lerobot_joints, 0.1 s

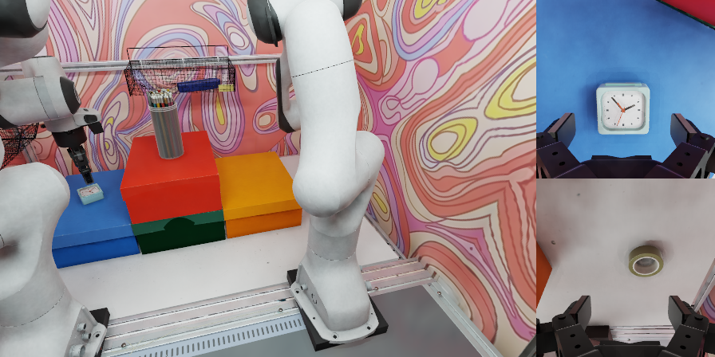R joints 39 19 -55 -141 5 119 -67, 298 -442 91, -58 0 -82, -2 -100 1, 69. L joints 47 -19 -49 -151 -23 136 38, 415 299 197, 1 -2 -100, -91 -41 0, 85. Camera -460 -37 644, 83 -21 -52, -25 -97 0
{"right_j1.pos": 38.5, "right_j2.pos": 19.4, "right_j3.pos": -54.6, "right_j4.pos": -141.4, "right_j5.pos": 5.4, "right_j6.pos": 118.7, "right_j7.pos": -66.9, "right_grip.pos": 82, "left_j1.pos": 47.1, "left_j2.pos": -19.4, "left_j3.pos": -49.0, "left_j4.pos": -151.0, "left_j5.pos": -23.3, "left_j6.pos": 136.2, "left_j7.pos": 37.6, "left_grip.pos": 100}

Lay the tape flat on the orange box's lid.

{"right_j1.pos": 34.4, "right_j2.pos": 25.9, "right_j3.pos": -51.1, "right_j4.pos": -140.2, "right_j5.pos": 8.3, "right_j6.pos": 121.2, "right_j7.pos": -71.0, "right_grip.pos": 81, "left_j1.pos": 47.1, "left_j2.pos": -19.4, "left_j3.pos": -49.0, "left_j4.pos": -151.0, "left_j5.pos": -23.3, "left_j6.pos": 136.2, "left_j7.pos": 37.6, "left_grip.pos": 100}
